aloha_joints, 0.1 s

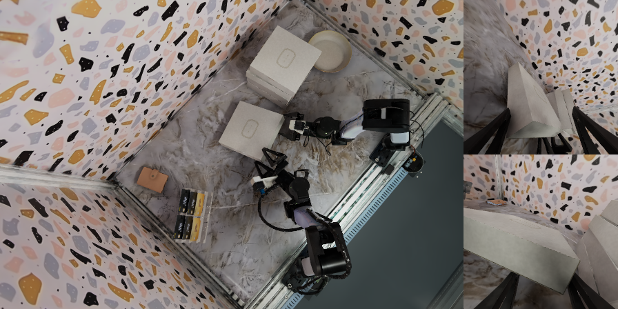R joints 32 122 34 79 6 -12, 404 -72 64, 89 43 -14, 45 -86 23, 66. L joints -41 106 31 66 -32 -70, 378 88 117, 98 -15 -13, 5 -42 90, 92. Camera 367 282 1164, 10 -13 -99, -79 -62 0
[-0.714, 1.847, 0.547, 1.148, -0.567, -1.226, 0.98, 0.563, 2.136, 0.600, 1.381, 0.103, -0.213, 0.70]

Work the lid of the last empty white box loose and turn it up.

[-0.718, 1.856, 0.560, 1.108, -0.504, -1.263, 0.98, 0.611, 2.174, 0.606, 1.410, 0.186, -0.164, 0.70]
